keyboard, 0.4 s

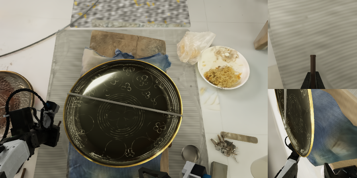R 28 597 74, -45 60 66, 31 80 -51, 42. L -292 859 279, 18 85 49, 96 -4 -28, 7. Camera 942, 0 89 46, 100 0 0

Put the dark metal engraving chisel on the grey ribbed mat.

R> d1 f17 w9 k1 e2 j1 x1 L> d3 f46 s10 k2 l1 x7
